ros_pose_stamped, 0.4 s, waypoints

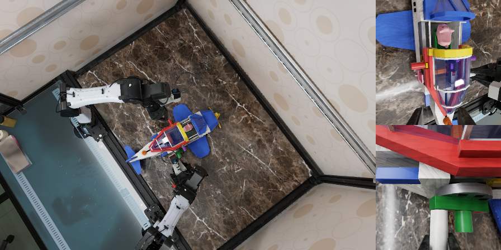R 229 -115 69, 9 69 -72, 99 -13 0, 16. L 303 74 241, 11 -44 -89, -16 -89 42, 34. Camera 262 -157 1346, 9 12 -99, 81 -59 0
right_pose: {position: {x: 0.2293, y: -0.1153, z: 0.0691}, orientation: {x: -0.697, y: -0.612, z: -0.281, w: 0.248}}
right_gripper: {position: 0.0157}
left_pose: {position: {x: 0.3027, y: 0.0736, z: 0.2411}, orientation: {x: 0.971, y: -0.065, z: 0.069, w: 0.220}}
left_gripper: {position: 0.0337}

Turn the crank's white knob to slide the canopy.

right_pose: {position: {x: 0.2399, y: -0.1127, z: 0.0856}, orientation: {x: -0.686, y: -0.614, z: -0.300, w: 0.249}}
right_gripper: {position: 0.0132}
left_pose: {position: {x: 0.3026, y: 0.0736, z: 0.2408}, orientation: {x: 0.971, y: -0.065, z: 0.069, w: 0.220}}
left_gripper: {position: 0.0339}
